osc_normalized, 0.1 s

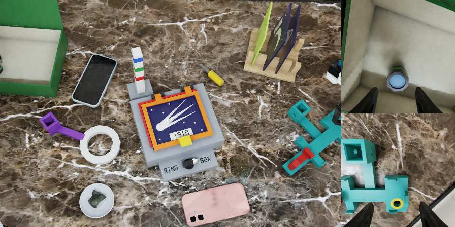R 347 -443 76, 15 10 -98, 59 -81 1, 67. L 474 438 67, 20 5 -98, 24 -97 0, 55. Camera -3 7 850, 40 -3 -92, 0 -100 4

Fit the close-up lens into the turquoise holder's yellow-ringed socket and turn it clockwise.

[0.001, 0.003, 0.000, 0.000, 0.000, 0.000, -0.43, 0.002, 0.001, -0.024, -0.002, 0.006, -0.003, -0.18]
